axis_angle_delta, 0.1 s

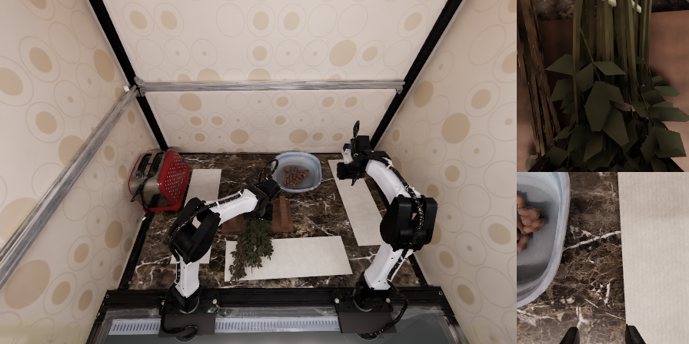R 460 -314 169, 46 0 -89, -1 -100 0, 34. L 316 59 68, 26 -2 -97, -6 -100 1, 70. Camera -127 67 896, 64 -1 -77, -1 -100 0

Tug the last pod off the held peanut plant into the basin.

right position: 0.1 0.0 -0.2; rotation: 0.80 0.58 -0.14 0.2; gripper: 3.5
left position: 0.5 0.1 -0.9; rotation: 0.82 -0.38 0.43 1.2; gripper: 3.1
